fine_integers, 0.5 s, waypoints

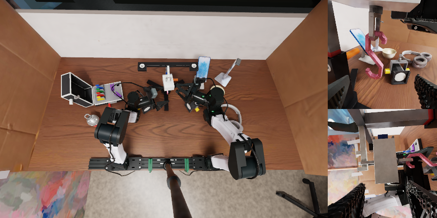R 361 -50 266, 43 90 -2, -3 -1 -100, 54. L 376 20 159, 35 -94 -3, -93 -35 7, 89. Camera 26 39 902, 33 -2 -94, 0 -100 2
36124,-4958,26579,-15590,3694,-3332,5367,37647,1994,15882,15142,-9703,14003,8942

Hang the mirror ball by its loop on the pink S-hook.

36136,-4957,26581,-15589,3683,-3339,5368,38033,11136,19294,17172,-9879,13617,8980
